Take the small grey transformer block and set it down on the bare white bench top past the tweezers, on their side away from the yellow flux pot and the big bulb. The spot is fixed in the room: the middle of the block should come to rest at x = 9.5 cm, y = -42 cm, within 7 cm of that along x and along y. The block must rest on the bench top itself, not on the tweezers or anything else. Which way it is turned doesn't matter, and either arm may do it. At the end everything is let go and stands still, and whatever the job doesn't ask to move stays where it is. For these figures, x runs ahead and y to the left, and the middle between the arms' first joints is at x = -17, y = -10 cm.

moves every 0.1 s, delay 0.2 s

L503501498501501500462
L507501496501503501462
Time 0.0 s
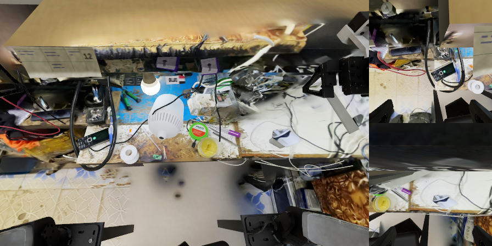C559 R585560315499588547600498506095 L404561306496585552600504501094

L516503490503505501480
L526502485506507501500
L534503481510506499500
L537502481514504497500
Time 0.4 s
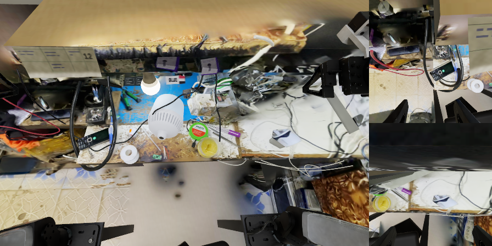C559 R585560315499588547600498506095 L409564303499585553600504495057

L529502487513501496500
L529504493514504496500
L531507499516507496500
L533510502517512499500
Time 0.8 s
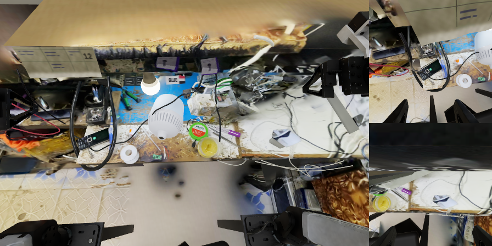C559 R585560315499588547600498506095 L421566297507577563599501488057

L530507505519514501500
L526503511520515503500
L526504515520516505500
L528505518520517506500
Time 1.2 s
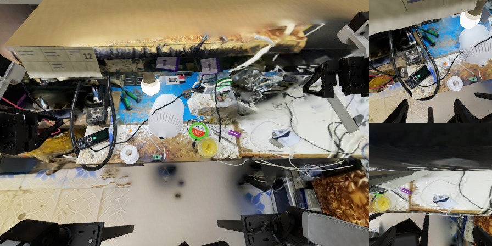C559 R585560315499588547600498506095 L430572295517569571597503474057

L530506519522517506500
L531509522523514505500
L532509523524512503500
L527503523522509501500
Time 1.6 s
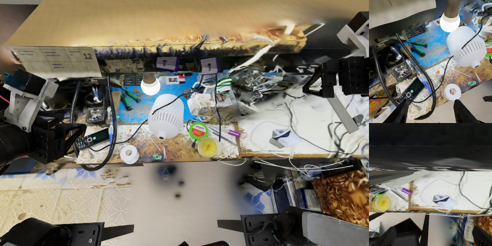C559 R585560315499588547600498506095 L440579299527559576590513458057

L527500523522504496500
L527499523522502492500
L527501520519500490500
L522498517517497486500
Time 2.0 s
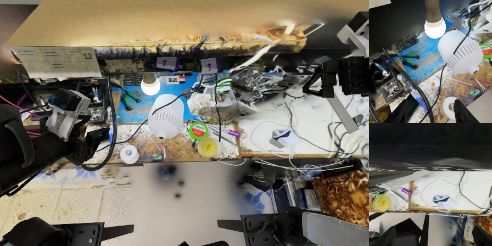C559 R585560315499588547600498506095 L450587303535548581585520451057

L519493515515496484500
L515491512513496485500
L512490510511496485500
L511489508509496486500
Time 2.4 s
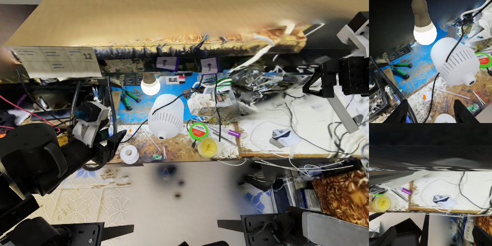C559 R585560315499588547600498506095 L456593306538538584587516453057

L509491505508496487500
L507491504506497490500
L505493503506497491500
L505494503505498491500
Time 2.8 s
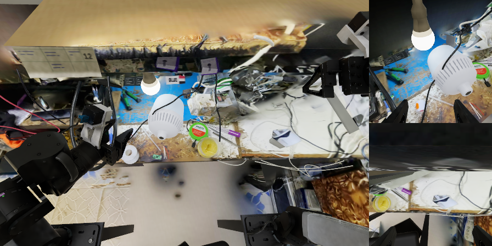C559 R585560315499588547600498506095 L459594307540529587589509456057

L505497501505498492500
L504496501504498493500
L504495501504499493500
L502493501504499494500
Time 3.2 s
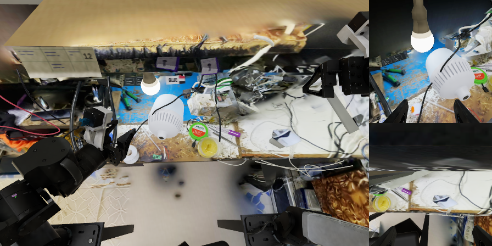C559 R585560315499588547600498506095 L461595307540525588590505457057

L501494501503499496500
L501494501502499497500
L501495500502499498500
L501495500
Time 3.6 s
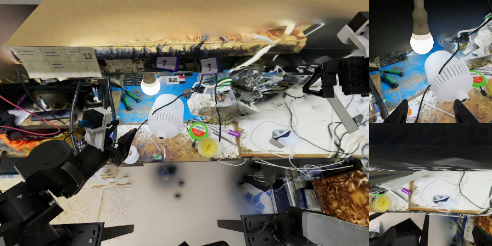C559 R585560315499588547600498506095 L461595308540523589591504458057

L501495500
L501496501
L501496501
L501496500
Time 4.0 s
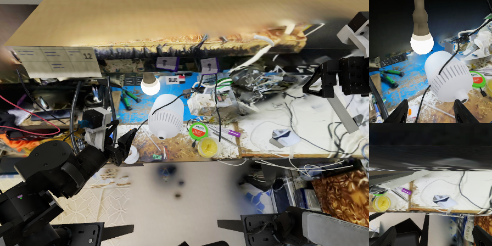C559 R585560315499588547600498506095 L461595308540523589591504458057

L501495500
L501495500
L501495500
L501495500
L501495500
L500496500
L500496501
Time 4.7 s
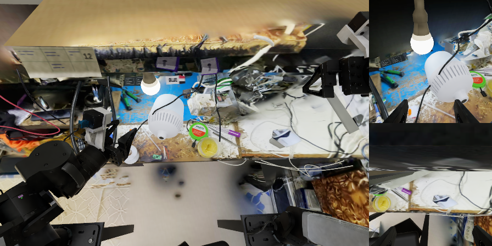C559 R585560315499588547600498506095 L461595307540523589591503458057

L500497500
hold
hold
hold
